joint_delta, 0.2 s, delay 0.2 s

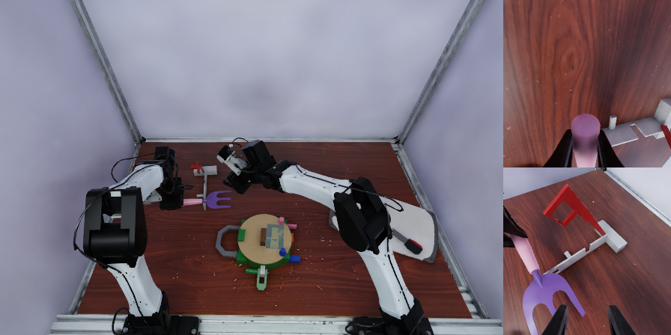R joints 42 129 104 -15 -13 -11, 432 142 133, 40 68 -62, 86 -51 0, 35. L joints 3 103 70 -43 2 -93, 379 318 70, 25 -1 -97, 96 9 25, 24. Camera -155 47 862, 66 2 -75, 1 -100 -2

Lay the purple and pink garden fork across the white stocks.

R500501501500500500499 L503560574484495499476
